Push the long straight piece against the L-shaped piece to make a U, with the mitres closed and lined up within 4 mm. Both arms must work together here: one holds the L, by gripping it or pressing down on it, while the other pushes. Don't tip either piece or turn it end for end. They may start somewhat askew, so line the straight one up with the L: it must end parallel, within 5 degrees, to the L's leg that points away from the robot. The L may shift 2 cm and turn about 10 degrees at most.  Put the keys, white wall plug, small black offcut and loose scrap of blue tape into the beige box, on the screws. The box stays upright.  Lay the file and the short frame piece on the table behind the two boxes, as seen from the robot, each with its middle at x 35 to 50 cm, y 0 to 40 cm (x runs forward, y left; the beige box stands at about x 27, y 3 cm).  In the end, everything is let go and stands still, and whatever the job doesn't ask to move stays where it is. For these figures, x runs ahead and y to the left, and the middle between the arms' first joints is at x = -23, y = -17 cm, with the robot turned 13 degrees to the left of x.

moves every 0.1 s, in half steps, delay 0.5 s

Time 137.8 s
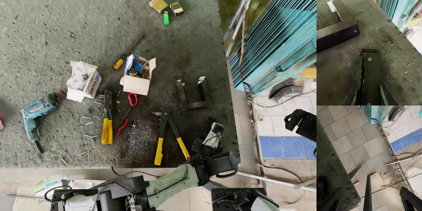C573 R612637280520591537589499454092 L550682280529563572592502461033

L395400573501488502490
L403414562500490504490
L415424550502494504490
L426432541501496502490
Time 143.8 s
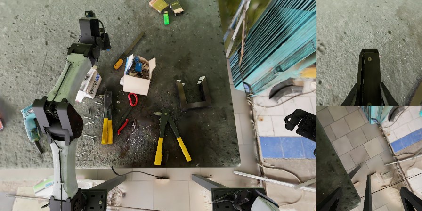C573 R612637280520591537589499454092 L430666388487564576599501516033

L496520511506494499490
L495518509506494499490
L495516509506494499490
L495516509506494499490
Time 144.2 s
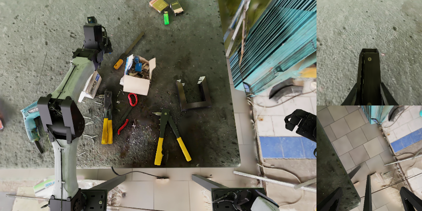C573 R612637280520591537589499454092 L429674389485563576598501519033

L494520507504494500490
L494526505
L494532505
L494536505
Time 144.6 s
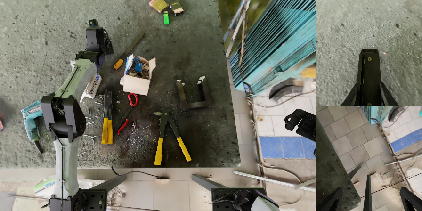C573 R612637280520591537589499454092 L429678390484563576598501520033

L493542503
L494542501
L492540497498494501490
L494542496496494500490
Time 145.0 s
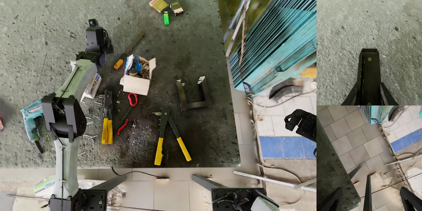C573 R612637280520591537589499454092 L429677391484561578598500520033

L493540494496494500490
L493542494496494500490
L492542493494496501490
L492542493494496501490
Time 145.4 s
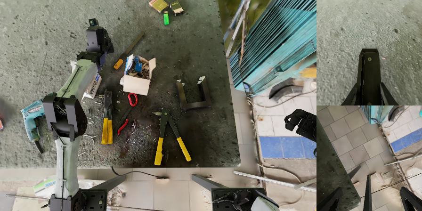C573 R612637280520591537589499454092 L429678392484559579598499520033

L492542493494496501490
L492542493494496501490
L492542493494496501490
L493540494496496500490
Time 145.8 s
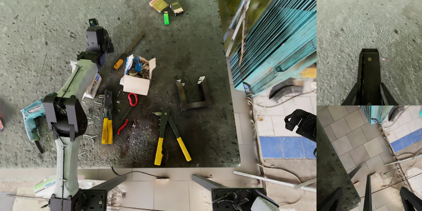C573 R612637280520591537589499454092 L429678393484559579598499520033

L495538494496496500490
L495538494494496501490
L494538492494498501490
L496538491494498501490
L496538491494498501490
L500500500500500500490
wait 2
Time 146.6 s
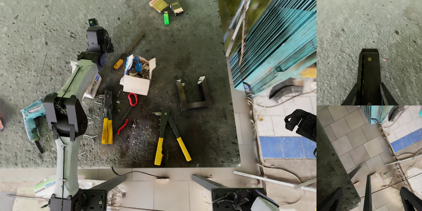C573 R612637280520591537589499454092 L429678393483558580598499521033

hold
hold
L500500500
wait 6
L498508492496500502490
L499514487494500501490
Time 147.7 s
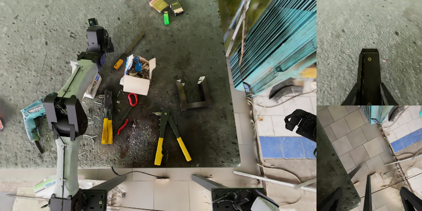C573 R612637280520591537589499454092 L429677393483558580598499521033

L499518483492500502490
L497518484492498502490
L498522486492498502490
L497524488494498501490
L498530490494498501490
L498536492494498501490
L497534493494498501490
L497534493494500501490
L498534492494500501490
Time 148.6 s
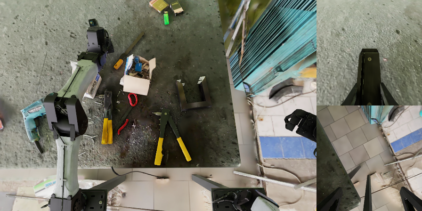C573 R612637280520591537589499454092 L429678393483559579598499522033

L498534492494500501490
L498534492494500501490
L498534492494500501490
L498534492494500501490
L498534492494500501490
L498532492
L498530492
L497524495
L497518495
L497518495
L497518495
L497518495
L497518495
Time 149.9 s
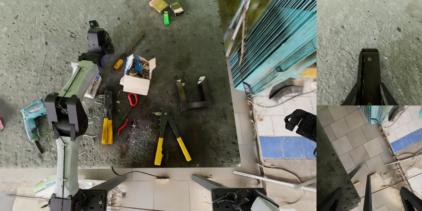C573 R612637280520591537589499454092 L429680393483559579598499522033

L497518495
L497518495
L497516495
L497516495
L497516495
L497516495
L497516495
L497516495
L497516495
L497516495
L497516495
L498516496
L498514496
L498514496
L500514496
L498514496
L498514496
L498514496
L498514496
L498514496
L500514496
L500514496
L498514496
L498514496
L500514496
L498514496
L498514496
L498512496
L498514496
L498514496
L498512496
L498512496
L498514496
L498514496
L498514496
L500512496
L498512496498500501516
L498514496498500501516
L498512496498500501515
L498514496
L498514496
L498514496
L500492491496500500500
L502470486494502501500
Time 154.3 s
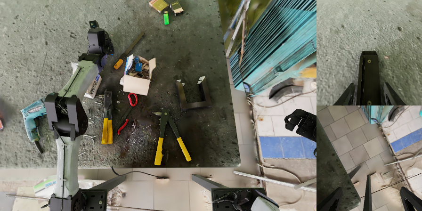C573 R612637280520591537589499454092 L429680393483559579598499522047

L505444478494506501500
L508416470492508502500
L521386464496512500500
L533348467502516499500
L533334485513514499500
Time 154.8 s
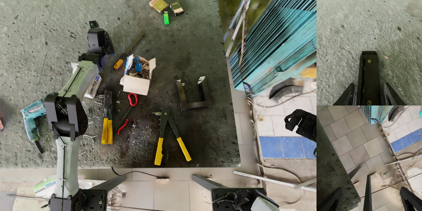C573 R612637280520591537589499454092 L429680392483559579598499522047

L531332501519512498500
L529332515525510497500
L529330520527508496500
L529330520527508496500
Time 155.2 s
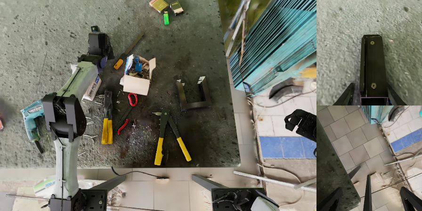C573 R612637280520591537589499454092 L428686385483569571598503520047

L529330520527508496500
L529330520527508496500
L529330520527508496500
L522332523529506496500
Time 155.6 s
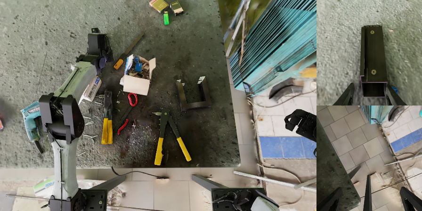C573 R612637280520591537589499454092 L429686382484572567598504518047

L521336530531506497500
L514350531531504497500
L533348500521512497500
L554338469512524497500
L548342471512522497500
L536358488518516496500
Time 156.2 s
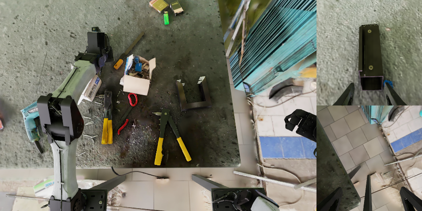C573 R612637280520591537589499454092 L430682381486573567599504516047

L539368471514518496500
L549378440504524498500
L546376419499528498517
L537374446507522497517
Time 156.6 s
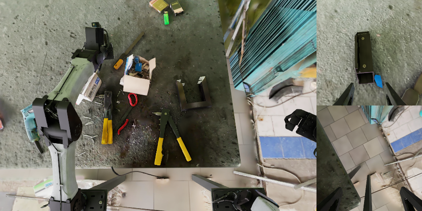C573 R612637280520591537589499454092 L434674379491574567599504510047

L529376449512520497509
L523394445509520496500
L515418451505516497500
L510412445507518497523
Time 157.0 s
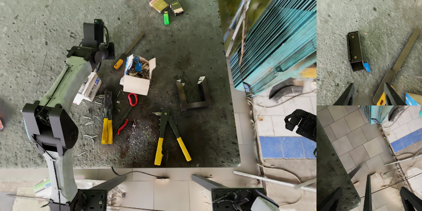C573 R612637280520591537589499454092 L440665371498577564600503500051

L506406438509520496523
L504406423505522497513
L505404445512518497500
L503406454514514496509
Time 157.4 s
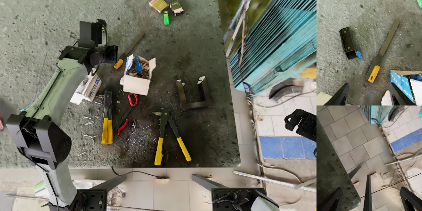C573 R612637280520591537589499454092 L445657361504579561599503489063

L502422457512512497509
L500430456511510495505
L500428462512508497500
L500426471514508496500
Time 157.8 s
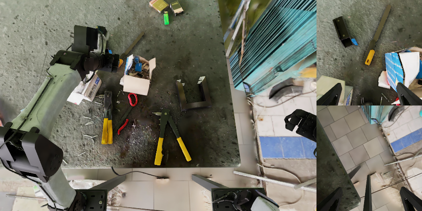C573 R612637280520591537589499454092 L446654350510583555598502480086

L498428486515504495500
L499432487517504494500
L499434487515502495500
L498432486516502497500
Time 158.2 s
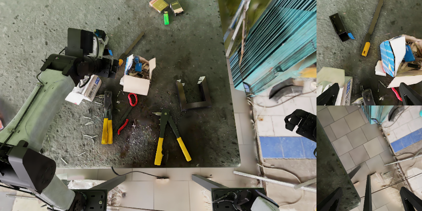C573 R612637280520591537589499454092 L446650343513584552597501474094

L497428488518502496500
L498428486518502496500
L499430489518502496500
L497434495518500496500
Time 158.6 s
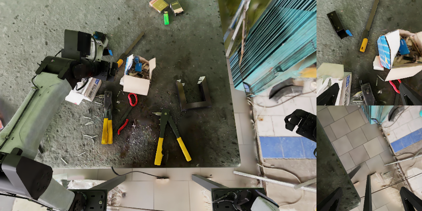C573 R612637280520591537589499454092 L446649339515585550596500471094

L499438498518500496500
L500442500518500496500
L499440503518500496500
L500438504518500496500
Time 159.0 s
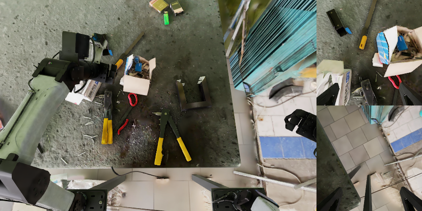C573 R612637280520591537589499454092 L446647337515585550596500471094

L500436504520500495500
L500436504520500495500
L500436504520500495500
L501436506520500495500
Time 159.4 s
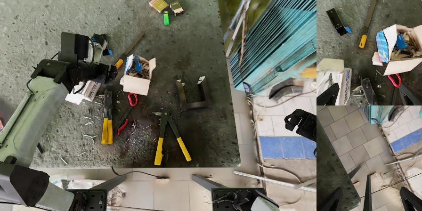C573 R612637280520591537589499454092 L446647336515585550596500470094

L501436506520500495500
L501440506518500496500
L502450508515500495500
L502456508514500496500
L502456508514500496500
L500456509514500496500
L500456509514500496500
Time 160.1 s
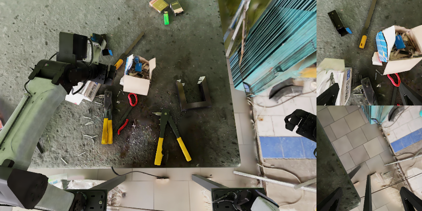C573 R612637280520591537589499454092 L446645335515585551595500470094

L500456509514500498500
L500456509514500498500
L500456509514500498500
L500456509514498498500
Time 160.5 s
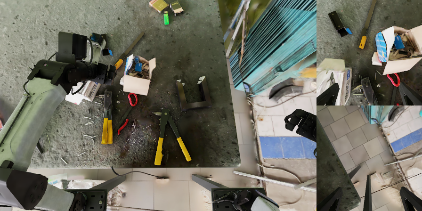C573 R612637280520591537589499454092 L446645335516585551595500470094

L500456509514498498500
L500456509514498498500
L500500500500500500500
hold
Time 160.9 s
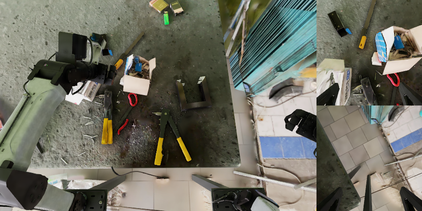C573 R612637280520591537589499454092 L446645335516585551595500470094

hold
hold
hold
hold
